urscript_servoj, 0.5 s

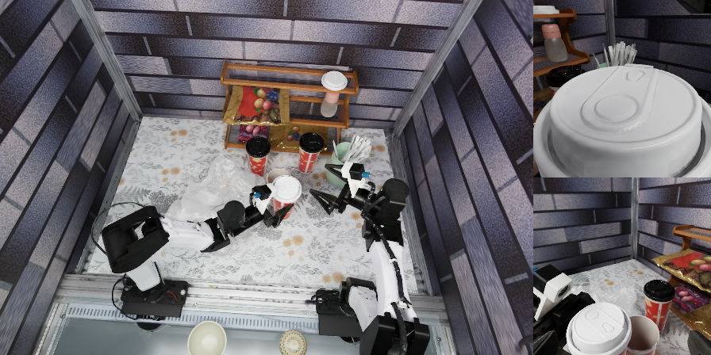R joints -7 52 37 11 -69 -3, 261 -179 325, 47 88 -2, 88 -47 -1, 94. L joints -57 94 37 56 -6 -1, 263 -76 208, 62 -78 -3, -78 -62 0, 78. Camera -161 -34 1002, 53 1 -85, 6 -100 2
servoj([-0.1150, 0.9005, 0.6486, 0.1937, -1.2086, -0.0508]) # right
rq_move(3) # right
servoj([-0.9971, 1.6463, 0.6389, 0.9769, -0.1010, -0.0120]) # left
rq_move(44) # left

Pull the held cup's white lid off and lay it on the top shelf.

servoj([-0.0785, 0.8571, 0.5397, 0.2711, -1.2469, -0.0368]) # right
rq_move(0) # right
servoj([-0.7742, 1.4660, 0.5987, 0.8337, 0.4372, 0.0029]) # left
rq_move(50) # left
